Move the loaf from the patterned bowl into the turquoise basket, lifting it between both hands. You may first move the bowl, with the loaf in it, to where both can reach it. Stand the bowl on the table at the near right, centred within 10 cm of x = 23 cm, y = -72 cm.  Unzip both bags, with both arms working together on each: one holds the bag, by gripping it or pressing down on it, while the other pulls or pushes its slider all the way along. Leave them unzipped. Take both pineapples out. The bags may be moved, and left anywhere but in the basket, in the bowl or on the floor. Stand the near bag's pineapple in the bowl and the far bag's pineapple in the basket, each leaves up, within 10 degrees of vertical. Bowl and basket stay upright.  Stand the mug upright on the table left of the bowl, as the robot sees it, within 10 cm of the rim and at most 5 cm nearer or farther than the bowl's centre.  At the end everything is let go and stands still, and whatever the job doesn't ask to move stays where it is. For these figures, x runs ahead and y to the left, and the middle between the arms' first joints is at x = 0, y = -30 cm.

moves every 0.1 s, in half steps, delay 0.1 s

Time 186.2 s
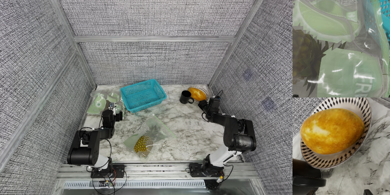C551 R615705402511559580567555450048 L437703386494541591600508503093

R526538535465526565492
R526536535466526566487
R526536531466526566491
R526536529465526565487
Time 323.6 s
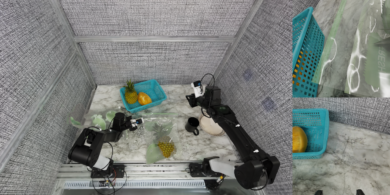C551 R569656384470551580594501534036 L490703365578536552529552420000

hold
L512508507
L521516516502500496500
L530526522
L530528531502496496500
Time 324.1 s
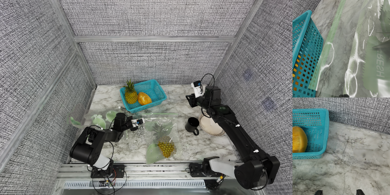C551 R569656384470551580594501534036 L493705365579535549528550418000

L530502537504494486500
L529478543505494478500
L523450541499494469500
L524432535493498462500
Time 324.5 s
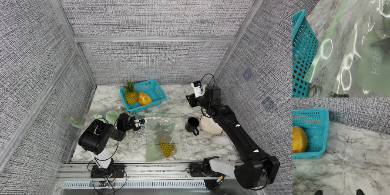C551 R569656384470551580594501534036 L497706368581530550533547418000

L528416521481504459500
L527408512475510458500
L523402497470516465500
L521400483465520471500
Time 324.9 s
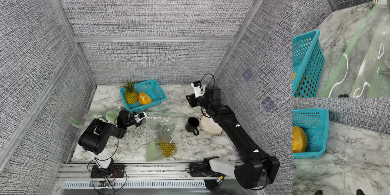C551 R569656384470551580594501534036 L502692370588516544537534414000

L515408465462524483500
L511418455458524492500
L507434440456526505500
L505448430455526513500
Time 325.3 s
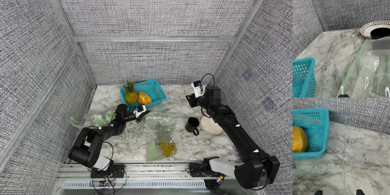C551 R569656384470551580594501534036 L505673364594512531528521406000

L504464417455526522500
L502476407459524528500
L502488396463526534500
L500494391468526538500
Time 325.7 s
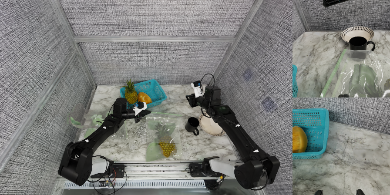C551 R569656384470551580594501534036 L507662352596522517515509402000

L498500392474524539500
L496506391478522540500
L491516396484520541500
L488518403489518539500
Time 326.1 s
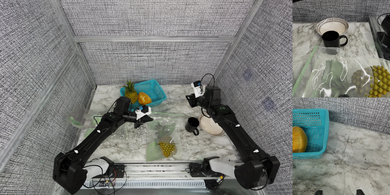C551 R569656384470551580594501534036 L509658335593537500500501400000

R488510488490500498500 L488520409494516539500
R475520478481500494500 L486518413498516539500
R450542454460502487506 L477514439500512535500
R432554437446504483506 L463512464501510531500
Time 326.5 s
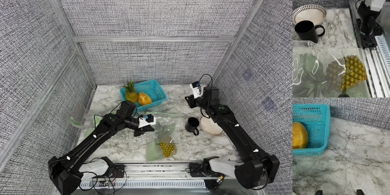C551 R565659381470558576593501536038 L509659320586550489488498401000

R427566424435508478508 L439514515500504524500
R434580416430514476505 L424514549499502517500
R443584411429516473507 L422524568488494512514
R446580409431518474505 L434528556476492505507
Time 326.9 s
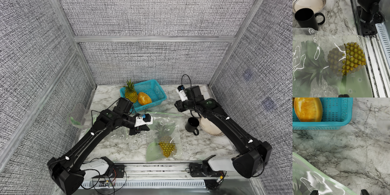C551 R548669371476581553593502538047 L500660329582557494494498400003

R445568408437518474500 L459536534460482497509
R442560409442516477500 L476538524447470492500
R439552412449516477500 L490544522435460489512
R438546413452514479500 L495554526426450489509
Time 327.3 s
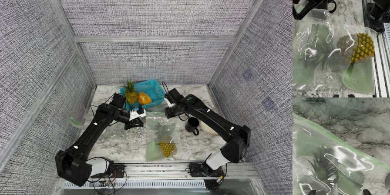C551 R535680359487595528594503535049 L494666334583555494507478403015

R434542416456514481500 L497554536424444488513
R432540415458512481500 L499552541424440488509
R459526434467512485500 L500550544422438488513
R490512454478510490500 L499550548422436488509
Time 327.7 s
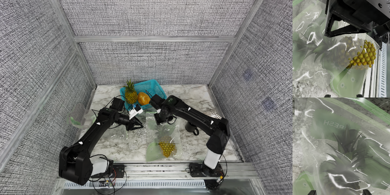C551 R521687349495599512594501533049 L494676339586550500531446422032

R513498471485510494500 L499552548424436488513
R517492481491508496500 L499554548426438489508
R515492485493506497500 L500558544432442490511
R515490487493504497500 L500562544437446490508
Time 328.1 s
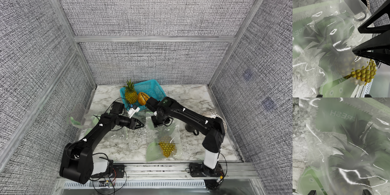C551 R521688347496600509595501531049 L494684344588547508546422458047

R514492489493504497500 L501570538446452494507
R514490489493502497500 L502574536454456495500
R512490488495502498500 L505580528461462498500
R511490490495502498500 L507582525468466499500
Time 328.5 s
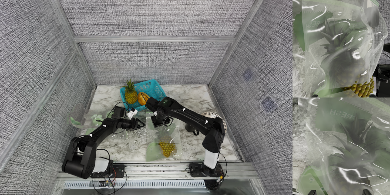C551 R521688347496600508595501531049 L494696347587547514548413491053

R511490490495502498500 L509584519474470499500
R513490490495504498500 L510586517478472501500
R511490490495502498500 L506558520487478501500
R511490490495502498500 L503528523496484500500
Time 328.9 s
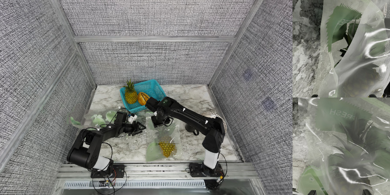C551 R521688347496600508595501530049 L496709347585549517548413511053

R511490490495502498500 L501504522504490502500
R513490490495502498500 L498504514503494503500
R513490490495502498500 L497510507
R510492491495502498500 L496512505
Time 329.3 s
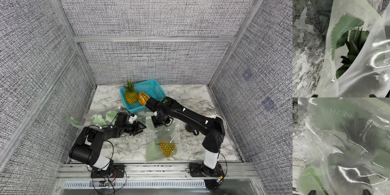C551 R521688346497600507595501530049 L496708349586548520546412511053

R510492493 L496512505
R509492495 L496512505
R509494495 L496512505
R509494495 L497512503
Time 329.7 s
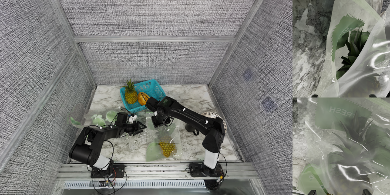C551 R521688346497600507595501530049 L496708349585548521547412511053

R509496495 L497510503
R506498496 L497510501
R503498497 L497510501
L497510501
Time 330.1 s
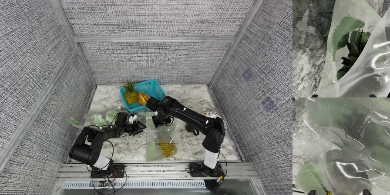C551 R522687345498600505595501530049 L496708349585548521547412511053

L497510501
L497510501
L497510501
L497508501
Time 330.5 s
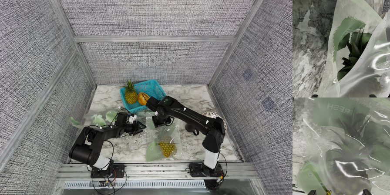C551 R522687345498600505595501530049 L496709350585549521547413511053

L500506500
hold
hold
hold
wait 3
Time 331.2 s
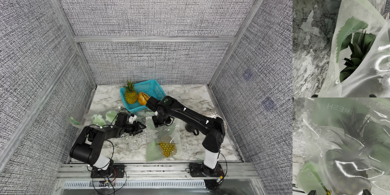C551 R522687345498600505596501530049 L496710350584550521548413512053

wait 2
R534478513510502502500 L502488516515502496510
R566456523520502504500 L504476530528504491510
R598440535527502508500 L505466544541506486510
R613430541535498509500 L506456551549508482505
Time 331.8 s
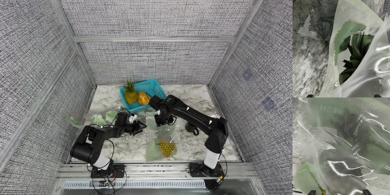C551 R530683347496600509597501526049 L497709352585547524547412505065

R617444547537496505500 L507450553555510480509
R618462550536494503500 L507446553555510479506
R618474554534492502500 L513446550553510480509
R618476559536490503500 L516446549550510481506
